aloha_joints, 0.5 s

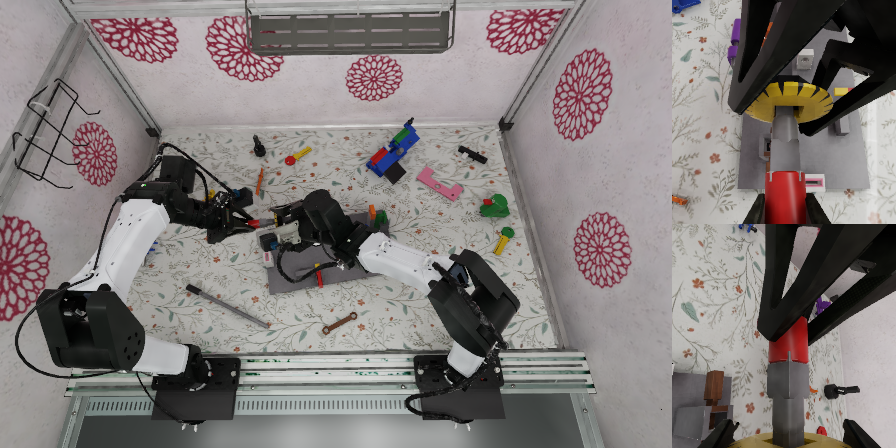R joints 47 104 66 12 -16 -61, 319 113 179, 38 82 -43, 68 7 73, 56. L joints -2 91 72 -59 43 72, 311 175 184, 13 -69 -71, -98 -18 0, 21. Camera -42 -35 905, 44 1 -90, -1 -100 -2
[-0.039, 1.585, 1.252, -1.022, 0.753, 1.256, 0.23, 0.822, 1.821, 1.147, 0.204, -0.281, -1.071, 0.60]

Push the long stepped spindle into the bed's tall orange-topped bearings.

[-0.039, 1.585, 1.252, -1.022, 0.753, 1.256, 0.00, 0.831, 1.830, 1.172, 0.172, -0.258, -1.063, 0.16]
